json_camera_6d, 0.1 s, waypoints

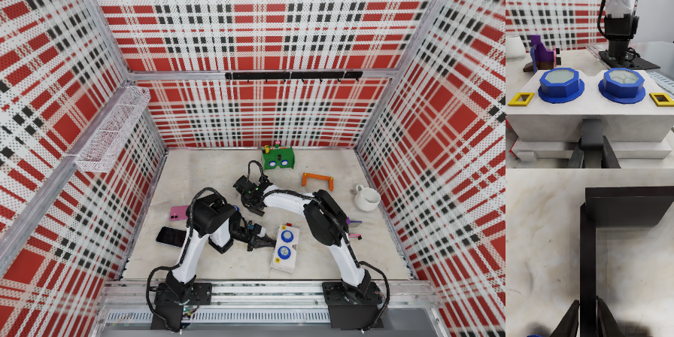R 7 146 968, -2 17 99, 92 39 -5, 14. L 76 305 839, 96 26 -10, -27 75 -61, 16. Camera 885, 0 -63 -77
{"right": {"position": [0.007, 0.146, 0.968], "rotation": [0.395, -0.904, 0.161, 0.919, 0.393, -0.046], "gripper": 0.014}, "left": {"position": [0.076, 0.305, 0.839], "rotation": [0.085, -0.607, -0.790, -0.268, 0.750, -0.605], "gripper": 0.016}}

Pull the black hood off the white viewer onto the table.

{"right": {"position": [0.003, 0.149, 0.973], "rotation": [0.398, -0.900, 0.177, 0.917, 0.397, -0.043], "gripper": 0.037}, "left": {"position": [0.076, 0.304, 0.838], "rotation": [0.080, -0.602, -0.795, -0.275, 0.753, -0.598], "gripper": 0.000}}
